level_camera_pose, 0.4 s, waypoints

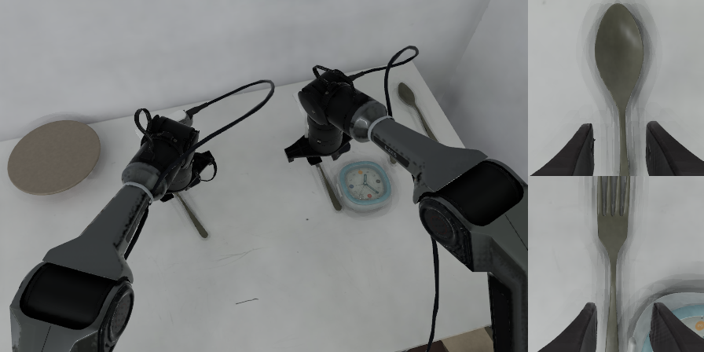R 114 702 475, 11 98 18, 93 -17 32, 28. L -161 715 415, -15 97 21, 83 1 55, 27. Camera 770, 0 85 53, 100 0 0
R528675369511598518593483532028 L460679354485597521583501555027

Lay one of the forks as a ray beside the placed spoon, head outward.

R528675369511598518593483532027 L460674354486597521583501555027
